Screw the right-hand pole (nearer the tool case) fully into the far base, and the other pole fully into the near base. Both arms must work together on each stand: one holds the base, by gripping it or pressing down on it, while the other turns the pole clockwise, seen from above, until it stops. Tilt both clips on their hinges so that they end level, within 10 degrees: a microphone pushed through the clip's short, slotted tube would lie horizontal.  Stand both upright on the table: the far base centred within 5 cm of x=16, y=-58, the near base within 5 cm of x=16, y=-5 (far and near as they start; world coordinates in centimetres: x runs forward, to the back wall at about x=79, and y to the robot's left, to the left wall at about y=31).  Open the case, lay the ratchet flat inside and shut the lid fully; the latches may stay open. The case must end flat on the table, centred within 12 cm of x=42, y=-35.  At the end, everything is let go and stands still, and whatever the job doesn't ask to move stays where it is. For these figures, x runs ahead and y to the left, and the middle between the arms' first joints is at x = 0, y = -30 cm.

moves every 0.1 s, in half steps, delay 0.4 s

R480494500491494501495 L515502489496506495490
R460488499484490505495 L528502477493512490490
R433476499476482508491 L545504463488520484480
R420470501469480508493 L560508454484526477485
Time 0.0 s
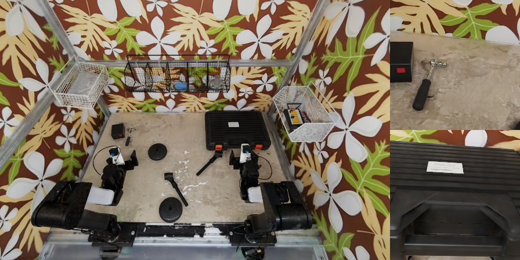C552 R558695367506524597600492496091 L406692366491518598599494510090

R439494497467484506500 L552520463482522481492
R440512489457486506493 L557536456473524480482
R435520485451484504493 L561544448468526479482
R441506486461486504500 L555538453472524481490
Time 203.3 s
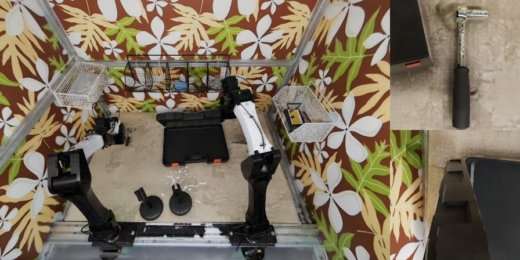C552 R535657401498585553506553415037 L388702395498581558600501502042

R491504484494502505490 L506506495
R491504484494502505490 L505506494
R491504484492500506490 L504506495
R491504484492500506490 L504506495
R491504484492500506490 L501506494
R491504484494500505490 L501506494
R494504485494500505490 L501506494
R493504483494502505490 L504506495
R494504485494502505490 L504504495
R491504484492502506490 L501504494
R492504486494500505490 L502514506
R493502487494500505490 L503524518
R495502489495500504490 L505534534
R494502492 L506530553
R496500495497500502490 L507520564510500503500
R498500497498500501490 L504514564512500503500
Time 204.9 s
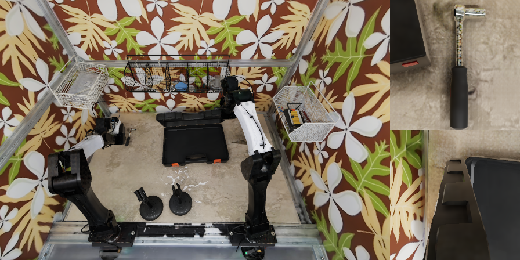C552 R535657401498585553506553415037 L389704395499582557600500501042

R498500497 L501504549512498503500
R498498497 L496504542510498503500
R499498498 L495502538510498503500
R499498498500500500490 L496500535510498503500
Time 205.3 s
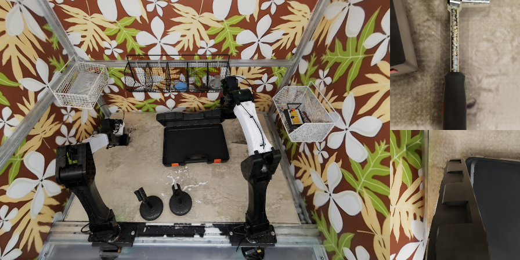C552 R535657401498585553506553415037 L390713399501585553600499500042

L497504530508498504500
L498502524508498504500
L498502524508498504500
L498498524508498504500
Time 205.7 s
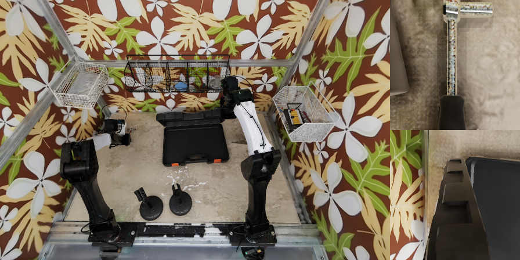C552 R535657401498585553506553415037 L390717403501584554600499500042

L496500522508498504500
L497504520507498503500
L497502520507498503500
L496502515505498504500
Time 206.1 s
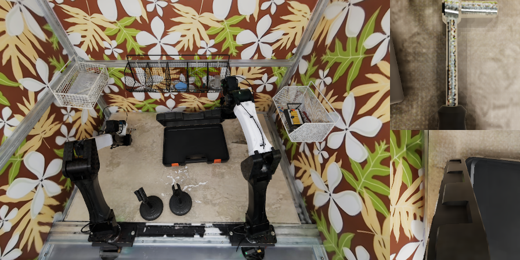C552 R535657401498585553506553415037 L390720404501584554600499500042

L498502511
L497502507
L497502507
L499502506
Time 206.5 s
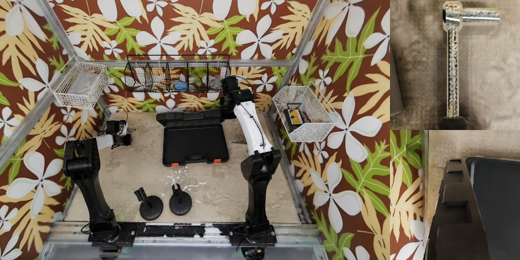C552 R535657401498585553506553415037 L390721406501583556600499500042

L499502506
L499502506
L499502506
L499502506
L499502506
L499502506
L498502504
L498502504
hold
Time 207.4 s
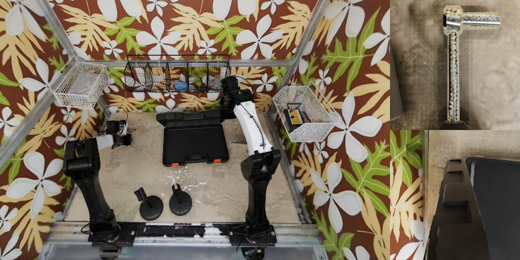C552 R535657401498585553506553415037 L390721406500582557600500500042

hold
hold
hold
hold
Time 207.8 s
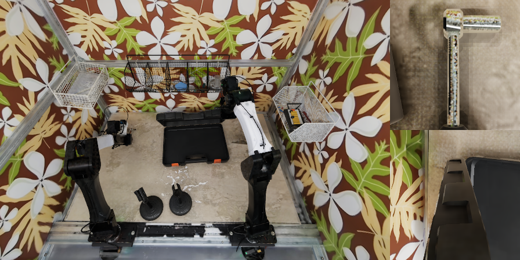C552 R535657401498585553506553415037 L390721407499582558600501500042

hold
hold
hold
L500502497497500500460
L500502497497500500460
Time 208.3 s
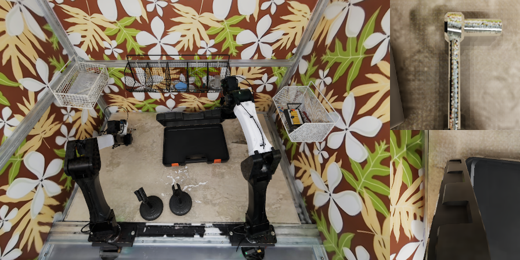C552 R535657401498585553506553415037 L390721407499582558600501501042

L502502496497500500481
L501502494499500498484
L503502493499500498484
L503502493497500500484
L503486493
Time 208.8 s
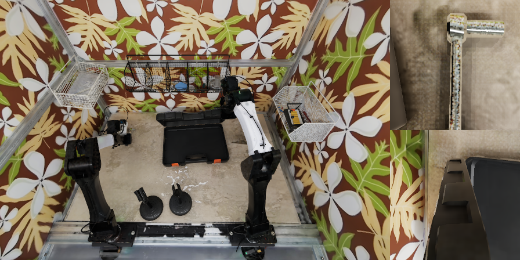C552 R535657401498585553506553415037 L390721407498582558600501501017

L503470493
L503448493
L503426493
L501414494
L500402497
L500406507511502502490
L499414516516502501490
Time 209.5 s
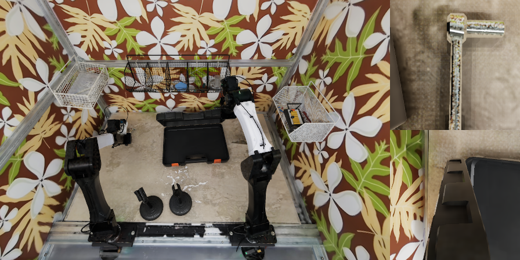C552 R535657401498585553506553415037 L390720407499583556600501502017

L499424516518502502490
L500430517516502501490
L498430518518502502490
L498430518518502502490
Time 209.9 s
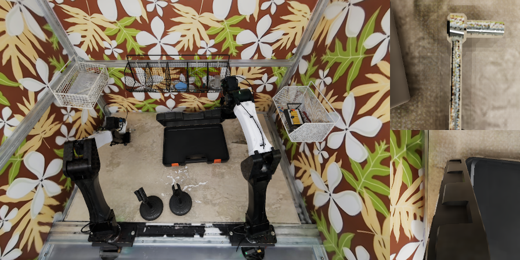C552 R535657401498585553506553415037 L390717404499586551600500502017

L498430521518502502490
L498428521518502502490
L498428521518502502490
L499428523521502502490
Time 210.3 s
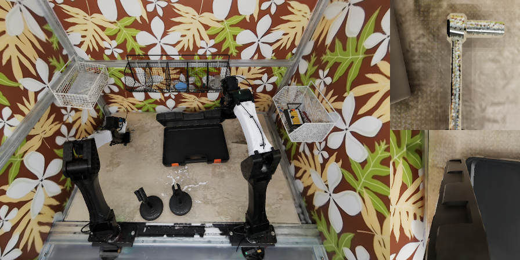C552 R535657401498585553506553415037 L390717404499587550600500502017

L498428524521502502490
L498428524521502502490
L498428524521502502490
L498428524521502502490
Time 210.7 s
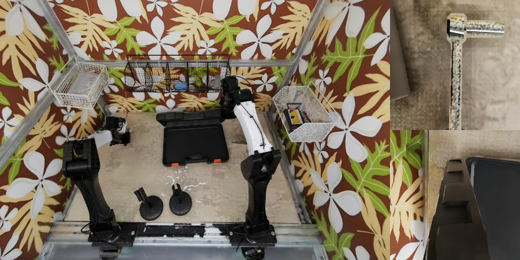C552 R535657401498585553506553415037 L390717403499587549600500502017

L498428524521502502490
L499432523518502502490
L500448520516502501490
L499472516510500500490
L501492509
L500496507
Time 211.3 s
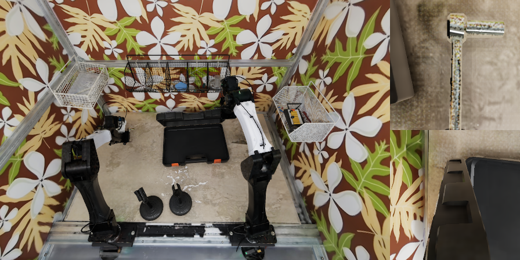C552 R535657401498585553506553415037 L390713404499585552600500502017

L500496507
L500496507
L500496507
L500496507
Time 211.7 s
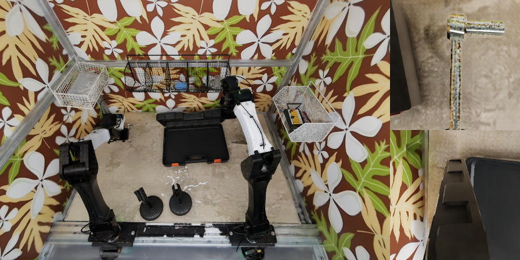C552 R535657401498585553506553415037 L390708406498583556600501502017

L499496506
L501496504
L501498504
hold
L507490483502504499490
L514482461500506500490
L532478438500510500490
L545478423500512500490
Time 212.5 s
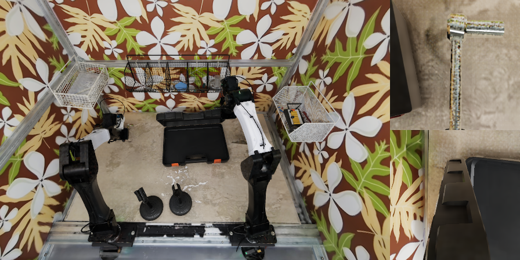C552 R535657401498585553506553415037 L390708406498583556600501502017

L544490438497512500490
L553502444497514500490
L558510443496512501490
L567518429493512500490
L573512430494512499490
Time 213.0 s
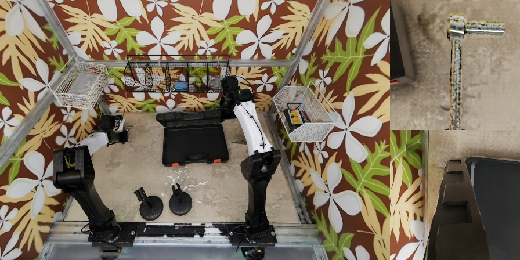C552 R535657401498585553506553415037 L394703398500582558600501499017

L568508436497510500490
L563510437498506501490
L540514454
L540516454497502502490
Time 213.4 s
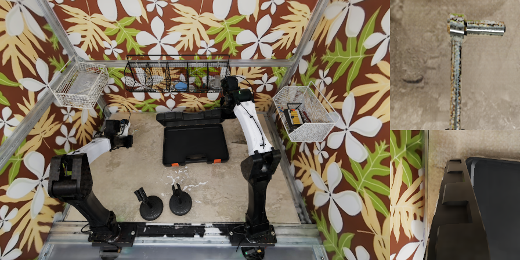C552 R535657401498585553506553415037 L404702390505582557600500491017

L545516453497502502490
L557518442495502504490
L571516444497504502490
L572516453497504502490
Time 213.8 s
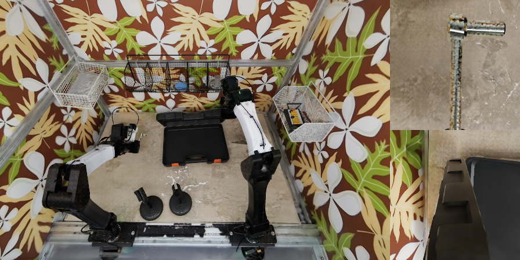C552 R535657401498585553506553415037 L416701382510582557599499484017

L562520460497502502490
L562524473495500504490
L565526480495500504490
L567526486495500504490
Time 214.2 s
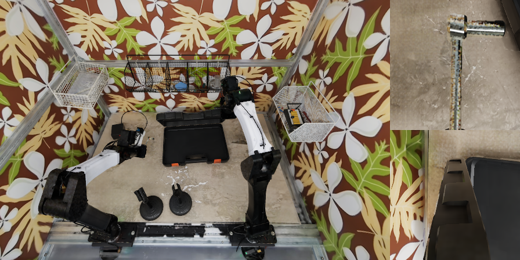C552 R535657401498585553506553415037 L428701375514581557598499478017

L570528498498500504490
L573528512498500504490
L563524516
L560524521500496503490
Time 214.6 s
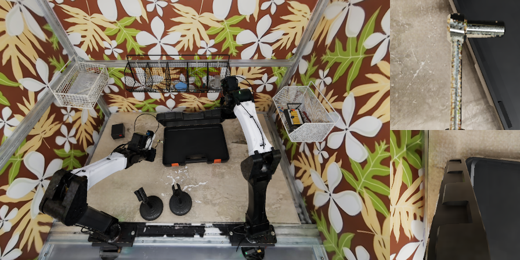C552 R535657401498585553506553415037 L441701370517581556596498472017

L551526520501496504490
L544528517499496506490
L534530517499496506490
L526528516497494507490
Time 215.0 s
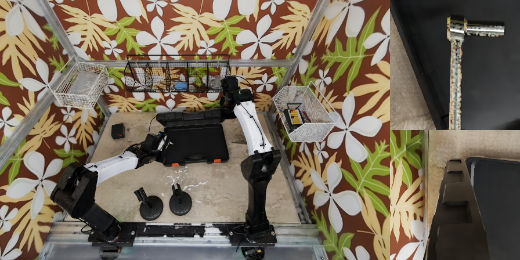C552 R535657401498585553506553415037 L454704370520582554595498468017

L519528516497494507490
L514528512497494507490
L505528506497494507490
L501530504497494507490
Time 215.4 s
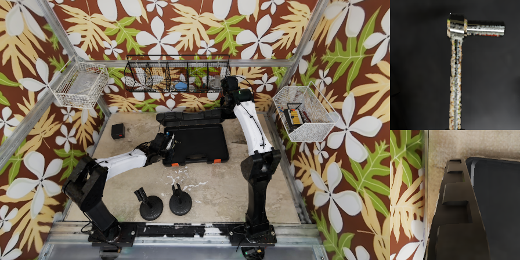C552 R535657401498585553506553415037 L463705373521581554594497467017

L502528506499494508490
L507528510499494508490
L510528510499496508490
L504526509497496507490
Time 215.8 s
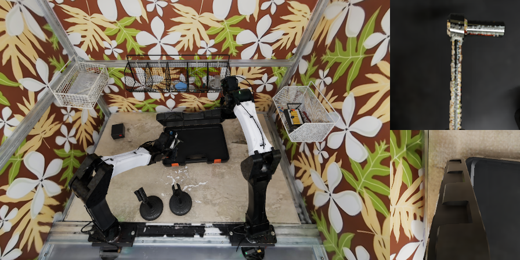C552 R535657401498585553506553415037 L467706374522581554594497467017

L496526505497496507490
L492526503497496507490
L491526501497496507490
L491526501497496507490
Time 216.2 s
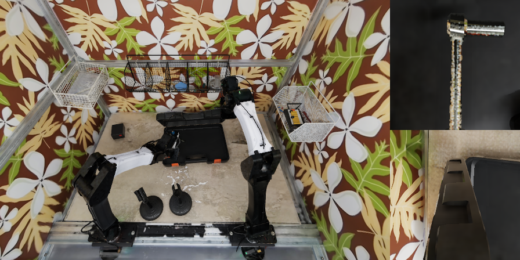C552 R535657401498585553506553415037 L469706375521581555595497468017

L491526501497496507490
L491526501496496508490
L491526501496496508490
L493524500497496507490
L493518500497496507490
L493516500499496506490
L493516500499496506490
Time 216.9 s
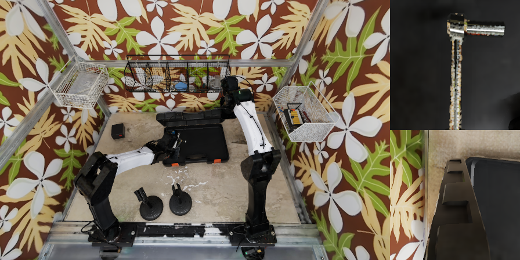C552 R535657401498585553506553415037 L469707376521581555595497468017

L493516500499498506490
L494516499499498506490
L494516499499498506490
L494516499497498507490
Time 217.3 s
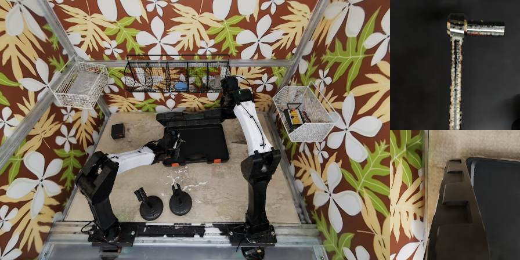C552 R535657401498585553506553415037 L469707376520581555595498468017

L494516499497498507490
L494516499497498507490
L493516497497498507490
L493518497497498507490
L493516497497498507490
L493514497
L493512497
L495512496
L495512496
L495512496
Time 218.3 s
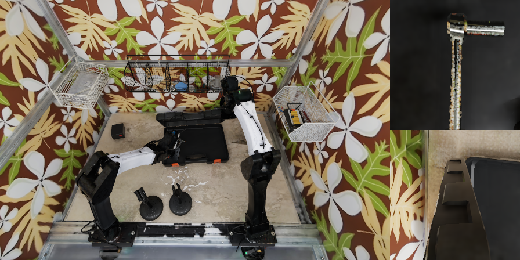C552 R535657401498585553506553415037 L469708376519581555595498469017

L495512496
L495512496
L495512496
L496510498
L496506498
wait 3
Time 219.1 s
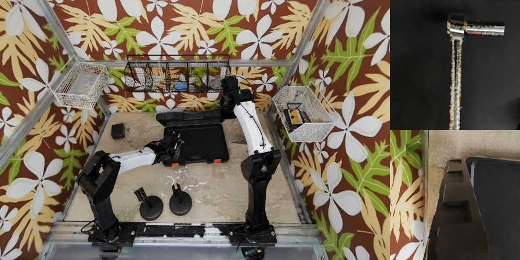C552 R535657401498585553506553415037 L469709376518582555595500469017

L498508504
L499514508
L501522514
L500526517
L502524520
L505520521
L505516521506500495490
